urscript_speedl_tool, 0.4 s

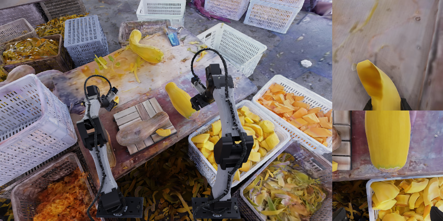R 154 696 517, -17 93 32, 86 -2 52, 91. L -369 914 691, 32 75 58, 76 16 -63, 29. Camera 927, -2 83 56, 100 3 0

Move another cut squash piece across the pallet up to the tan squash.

speedl(in_tool([0.000, 0.000, 0.000, 0.00, 0.00, 0.00]), a=5) # right
rq_move(6) # right
speedl(in_tool([-0.004, 0.000, -0.003, -0.01, -0.02, -0.01]), a=5) # left
rq_move(188) # left
